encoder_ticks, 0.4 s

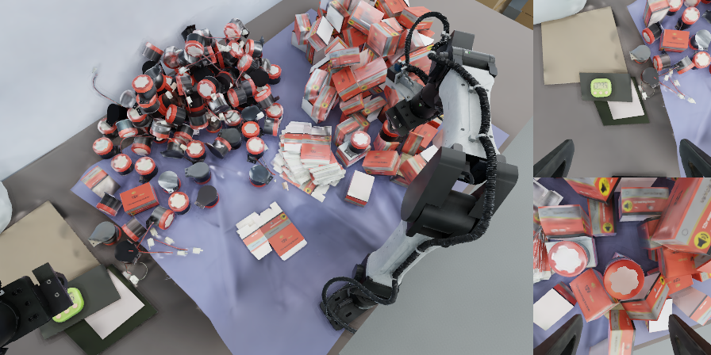R joints -51 104 97 -69 -4 -46, 261 -527 172, 22 -15 -96, -8 -99 13, 77. L joints 13 77 97 -83 5 12, 278 279 299, 46 1 -89, 0 -100 -2, 94. Camera 54 0 800, 37 -23 -90, -53 -85 0
1471,3229,3154,1267,1998,1520,77,2197,2927,3154,1105,2107,2186,94

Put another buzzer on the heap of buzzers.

1472,3232,3152,1273,1991,1521,76,2197,2927,3154,1105,2107,2186,94
